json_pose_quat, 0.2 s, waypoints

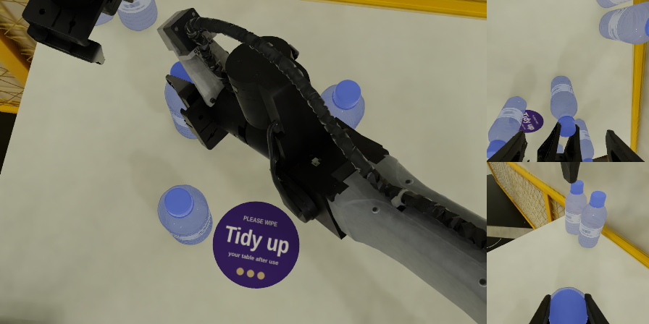R 352 82 166, 53 72 -45, 81 -59 0, 30. L 364 157 235, 11 -7 -99, 95 -28 13, 73. Camera 92 -22 701, 29 4 -96, 13 -99 0
{"right": {"position": [0.352, 0.082, 0.166], "rotation": [0.238, -0.759, -0.386, -0.468], "gripper": 0.030}, "left": {"position": [0.364, 0.157, 0.235], "rotation": [0.060, 0.798, 0.599, 0.026], "gripper": 0.073}}

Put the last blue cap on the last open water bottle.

{"right": {"position": [0.354, 0.085, 0.157], "rotation": [0.242, -0.762, -0.383, -0.463], "gripper": 0.000}, "left": {"position": [0.363, 0.156, 0.235], "rotation": [0.060, 0.800, 0.596, 0.024], "gripper": 0.074}}
